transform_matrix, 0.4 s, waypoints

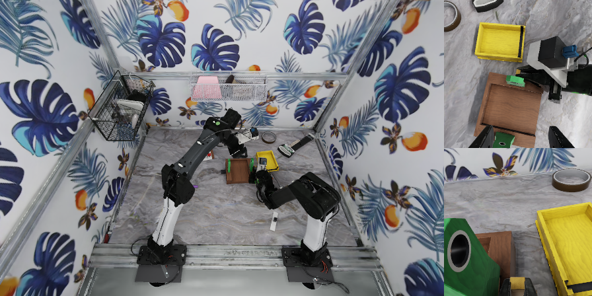R 408 -124 62, 93 8 -36, 4 -99 -13, 12. L 393 -40 230, 14 -56 -82, -97 -25 1, 49. Camera -137 54 907, 63 0 -78, 1 -100 0
right matrix: 0.363 0.041 0.931 0.408 -0.102 -0.991 0.083 -0.124 0.926 -0.125 -0.355 0.062; gripper: 0.012
left matrix: 0.208 -0.968 0.138 0.393 -0.792 -0.250 -0.558 -0.040 0.574 0.006 -0.818 0.230; gripper: 0.049

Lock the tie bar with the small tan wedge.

right matrix: 0.363 0.041 0.931 0.408 -0.102 -0.991 0.083 -0.124 0.926 -0.125 -0.355 0.063; gripper: 0.027
left matrix: 0.134 -0.989 0.069 0.400 -0.748 -0.146 -0.647 0.003 0.650 0.035 -0.759 0.212; gripper: 0.050
